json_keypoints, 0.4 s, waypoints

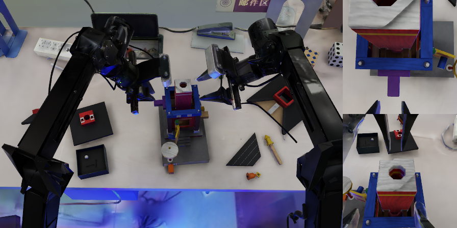R 431 -73 211, -5 85 -53, 100 8 3, 52. L 430 56 184, 6 -48 -87, -100 -7 -3, 22. Camera 0 -2 862, 48 1 -88, -1 -100 -1
{"right": {"points": [437.0, -174.7, 274.4, 394.9, -75.7, 210.2, 467.0, -70.0, 212.4]}, "left": {"points": [423.1, 113.8, 289.0, 409.1, 54.1, 183.6, 451.4, 57.2, 184.8]}}

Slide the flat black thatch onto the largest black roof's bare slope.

{"right": {"points": [384.9, -187.6, 297.9, 342.7, -112.5, 206.0, 417.9, -98.4, 215.3]}, "left": {"points": [422.6, 114.8, 289.9, 408.5, 55.4, 184.6, 450.2, 58.4, 185.6]}}
